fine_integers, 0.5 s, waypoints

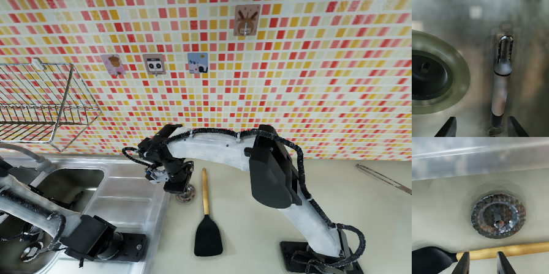R 164 105 78, -2 -4 -100, 99 -11 -1, 27. L 130 685 -122, 16 20 -97, 10 97 21, 50. Camera -80 -4 565, 73 6 -68, 5 -100 -3
16356,10467,7769,23250,20809,-682,2750,12973,68513,-12236,1723,29704,3118,4962

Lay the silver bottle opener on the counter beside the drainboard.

16367,10483,7758,23253,20809,-667,2810,13557,69967,-11953,1926,29550,4189,5088
